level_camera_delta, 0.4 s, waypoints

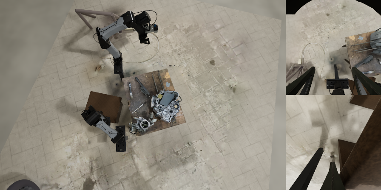R -329 1535 111, 0 100 -6, -2 6 100, 0. L 42 1039 715, 49 87 2, 5 -1 -100, 92. Camera 1798, 0 97 25, 100 0 0

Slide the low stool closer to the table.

R508498528506509499500 L500500500
